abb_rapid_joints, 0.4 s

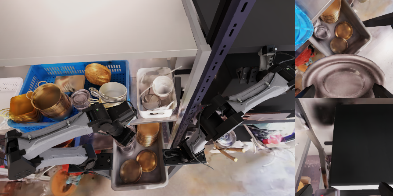R joints -65 90 97 -62 -49 -49, 270 -505 773, 84 -1 -54, -1 -100 1, 92. L joints -64 60 52 -68 4 -23, 82 54 588, 5 -21 -98, -65 -75 13, 81. Camera -175 -36 1307, 53 -3 -85, -7 -100 0
T_ROB_R: MoveAbsJ [-65.3,89.8,96.8,-62.4,-49.0,-49.3], vmax, fine, tool0;
T_ROB_R: g_MoveTo 92.0;
T_ROB_L: MoveAbsJ [-63.6,60.0,51.6,-68.4,3.7,-23.1], vmax, fine, tool0;
T_ROB_L: g_MoveTo 81.5;

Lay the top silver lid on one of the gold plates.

T_ROB_L: MoveAbsJ [-70.7,69.3,44.0,-53.7,1.4,-30.3], vmax, fine, tool0;
T_ROB_L: g_MoveTo 92.0;
